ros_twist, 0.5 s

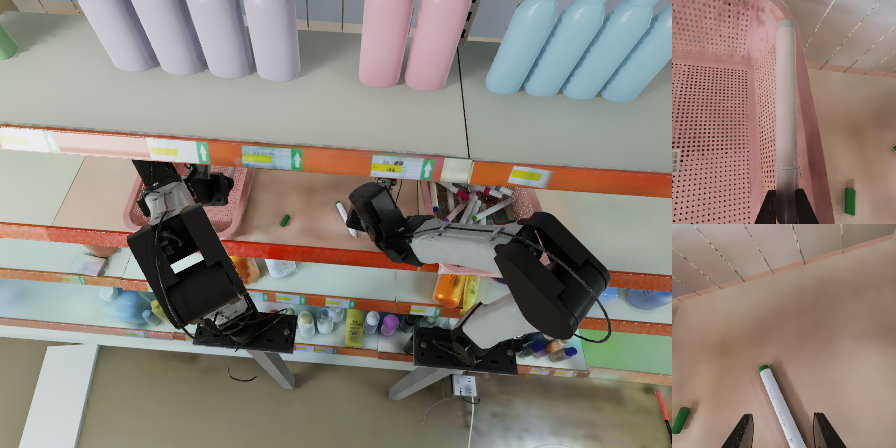R 285 4 88, 73 25 -64, 1 -93 -36, 39. L 301 315 114, 71 -30 -64, -10 -94 32, 13. Camera -180 34 844, 48 3 -88, 9 -100 1

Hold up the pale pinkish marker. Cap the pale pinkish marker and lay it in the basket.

right_twist: {linear: {x: -0.010, y: 0.015, z: -0.031}, angular: {x: -0.44, y: 0.01, z: 0.40}}
right_gripper: {position: 0.039}
left_twist: {linear: {x: -0.008, y: 0.074, z: -0.084}, angular: {x: 0.41, y: 0.30, z: 0.18}}
left_gripper: {position: 0.000}
